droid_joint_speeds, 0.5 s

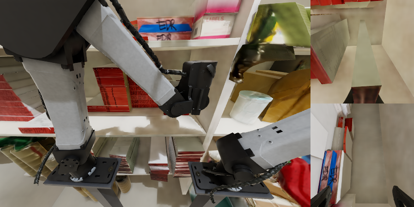R joints 78 56 108 -53 32 -90, 130 -65 978, 71 71 -1, 0 0 100, 93. L joints -75 103 55 50 -69 -86, 263 -136 652, 99 -10 1, -2 -3 100, 18. Camera -138 -12 763, 87 4 -49, 5 -100 0

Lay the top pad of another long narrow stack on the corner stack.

[0.00, 0.00, 0.00, 0.00, 0.00, 0.00, 0.00, 0.06, 0.11, -0.02, -0.22, 0.03, -0.23, 1.00]
